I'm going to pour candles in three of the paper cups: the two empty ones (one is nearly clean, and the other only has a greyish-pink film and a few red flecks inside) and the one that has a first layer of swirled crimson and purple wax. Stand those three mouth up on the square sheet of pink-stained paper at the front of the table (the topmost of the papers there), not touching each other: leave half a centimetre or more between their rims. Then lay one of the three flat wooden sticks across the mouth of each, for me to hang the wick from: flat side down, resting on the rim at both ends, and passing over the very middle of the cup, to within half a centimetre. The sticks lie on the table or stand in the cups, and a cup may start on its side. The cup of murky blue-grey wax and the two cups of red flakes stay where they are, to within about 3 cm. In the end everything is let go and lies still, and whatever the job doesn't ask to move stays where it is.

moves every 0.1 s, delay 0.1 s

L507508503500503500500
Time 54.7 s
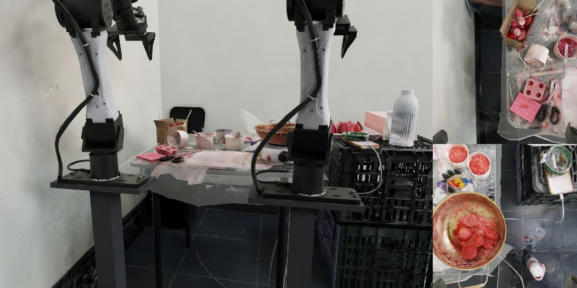C512 R568486474509588547599499483092 L435485505510587548598499481092

L514515506500506500500
L522523509500509500500
L528525510501512500500
L530526509501512500500
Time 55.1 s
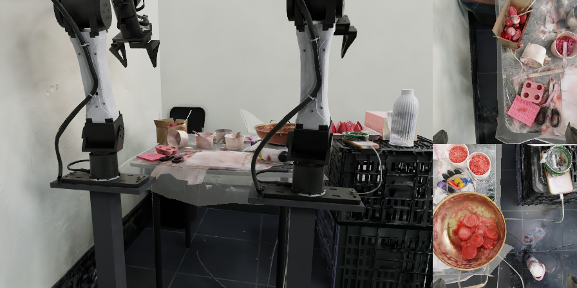C512 R568486474509588547599499483092 L439492508513588547597499475092

L530526509501513499500
L531526509501514499500
L532527510501514499500
L525520506500512499500
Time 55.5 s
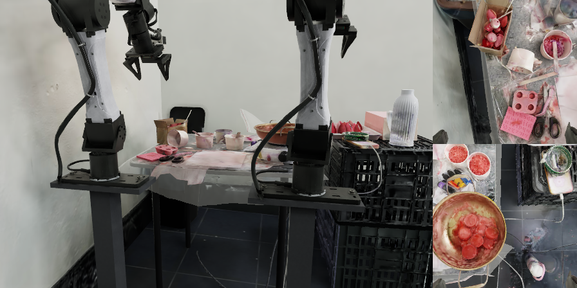C512 R568486474509588547599499483092 L448501512518587546593499464092

L525522506499512500500
L528523509501513499500
L533529511500515499500
L525523505499512499500
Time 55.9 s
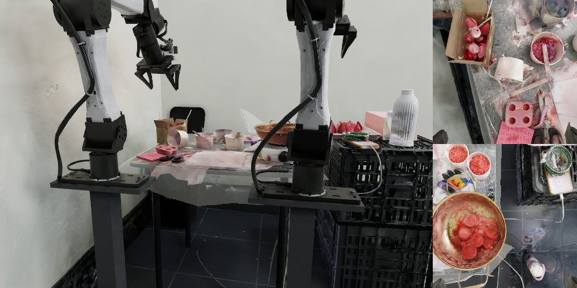C512 R568486474509588547599499483092 L456509515523587544589500454092

L526523505499512499500
L529523508501513499500
L534529510500515499500
L525524504498512499500
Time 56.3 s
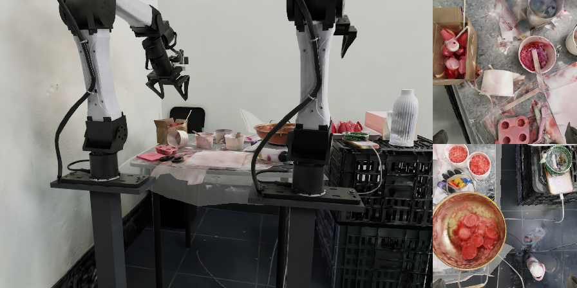C512 R568486474509588547599499483092 L464517519528587542583500445092

L525523504499511499500
L528522507500511499500
L530526508500512499500
L526527505499512499500
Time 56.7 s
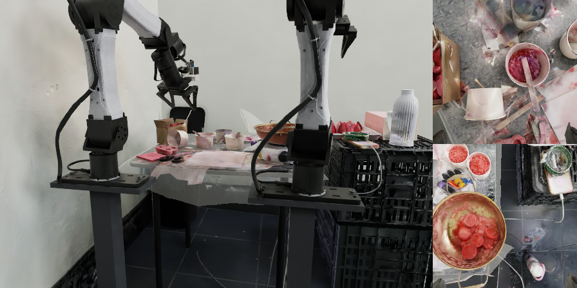C512 R568486474509588547599499483092 L472525522531587538578500437092

L522522504499511499500
L520517503499511499500
L518514502500510499500
L515508501501508498500
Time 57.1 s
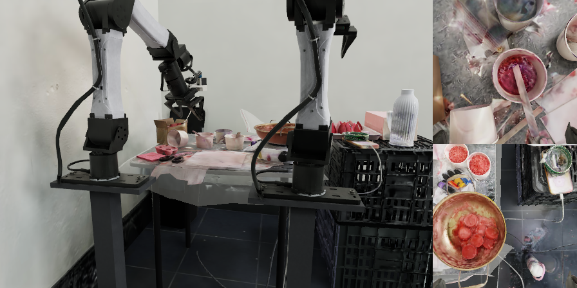C512 R568486474509588547599499483092 L477533524534588534573499431092

L513506501501508498500
L512507500500508498500
L512509500499508499500
L512508501500508499500
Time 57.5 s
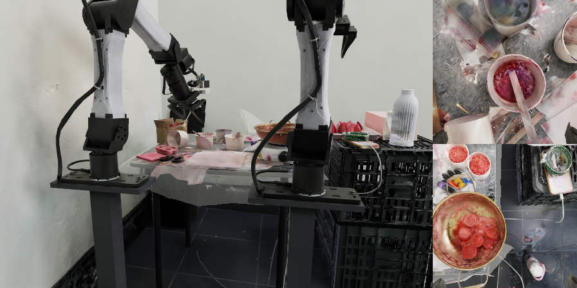C512 R568486474509588547599499483092 L479535524536587533569499428092

L513507502501508498500
L513505503501507498500
L511503501501506498500
L510502500501505498500
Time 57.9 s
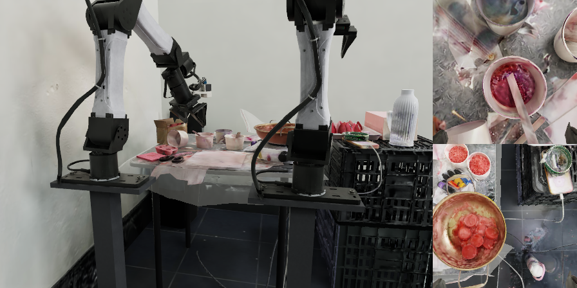C512 R568486474509588547599499483092 L480538525537588531566499425092

L510499500501504498500
L509500499500504498500
L508500499500504498500
L508500499500504498500
L508499499500504498500
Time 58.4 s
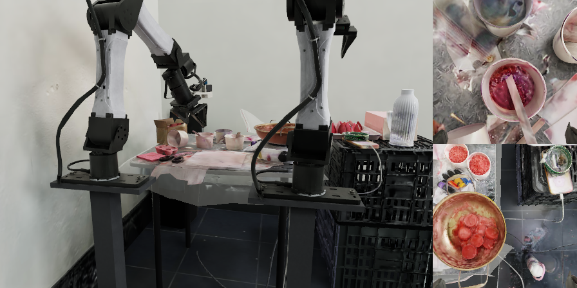C512 R568486474509588547599499483092 L481538525537587531566499424092

L508499499500503498500
L507500499500503498500
L507500499500503499500
L507500499500503498500
L507499499500503498500
L507500499500503499500
L507500499500503499500
L507500499500503499500
L507500500500503499500
L507500499500503499500
L506499500501503498500
L506498500501503498500
L506498500501502498500
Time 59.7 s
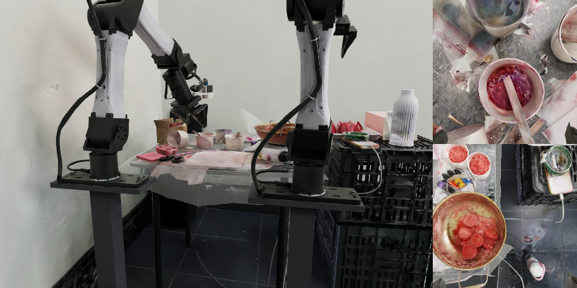C512 R568486474509588547599499483092 L481539525538588530565498424092

L505498500
L505498500
L505498500
L505498500
L505498500
L510507503
L515516506
L516525505
L513528503497501500500
L509522502
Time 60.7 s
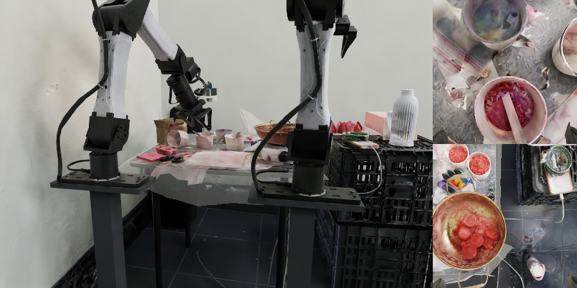C512 R568486474509588547599499483092 L486543528540586532563500422092

L508517502
L507514502
L506514501
L505513501
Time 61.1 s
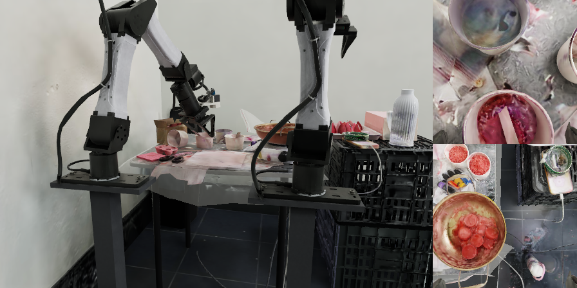C512 R568486474509588547599499483092 L488548529540586531562499422092

L504511501
L504511501
L504510502
L504510502
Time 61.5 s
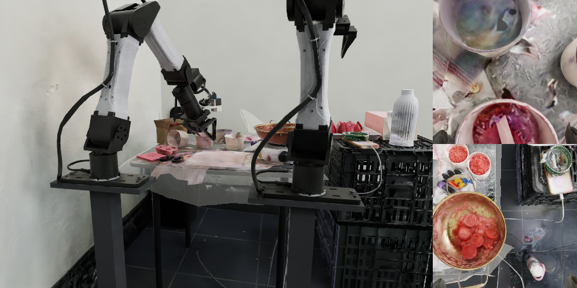C512 R568486474509588547599499483092 L489551530540586530562498422092

L503508501
L502505500
L501503500
L501502500
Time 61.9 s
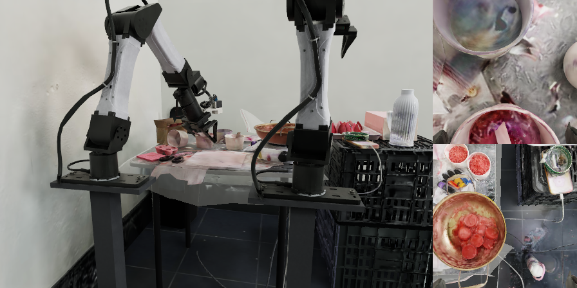C512 R568486474509588547599499483092 L490552530540587530562498422092

L501502500500499500495
L501502500500499500495
L501503500499499501494
L501503500499499501494
L501502500499499500494
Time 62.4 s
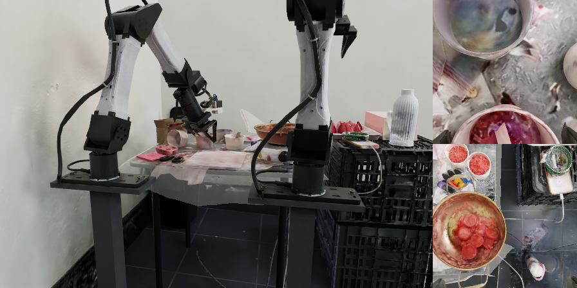C512 R568486474509588547599499483092 L490552530540587530562498422084

L501502500500499500494
L501502500500499500494
L500502500500499501494
L500502500499499501494
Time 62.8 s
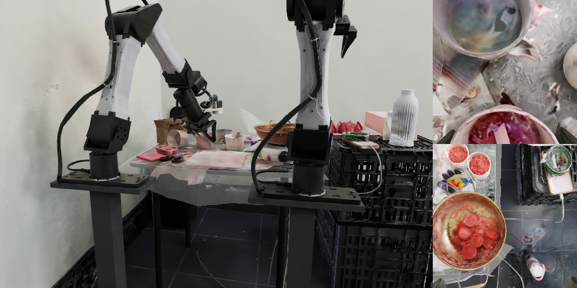C512 R568486474509588547599499483092 L490552530540587530562498422075

L500502500499499500494
L500501500500499500494
L500502500500499500494
L500502500500499501494
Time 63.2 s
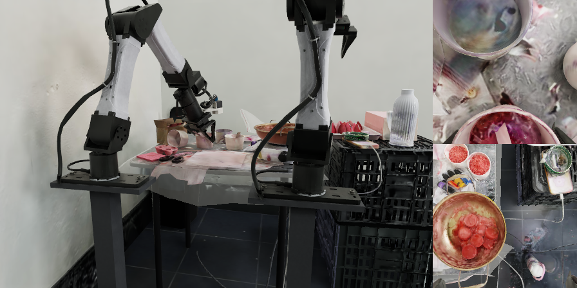C512 R568486474509588547599499483092 L490552530540587530562498422068

L500502500499499501495
L500502500499499501495
L500502500500499500507
L500502500
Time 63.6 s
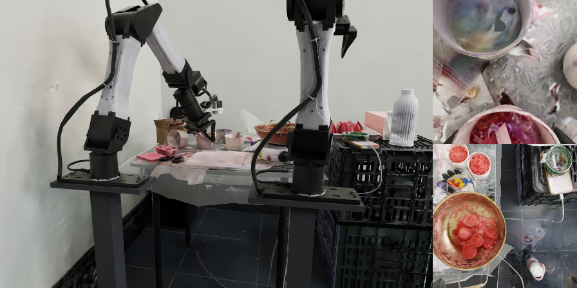C512 R568486474509588547599499483092 L490552530540587530562498422067

L500502500
hold
hold
hold
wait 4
